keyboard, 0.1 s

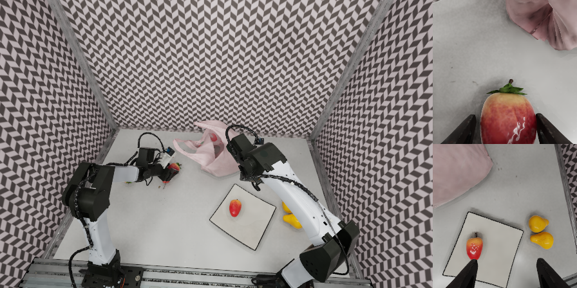R 165 620 407, 30 84 44, 95 -21 -24, 63. L -199 850 587, 50 67 55, 75 -1 -67, 62. Camera 881, 2 75 66, 100 -2 0

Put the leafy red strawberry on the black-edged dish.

L> x41
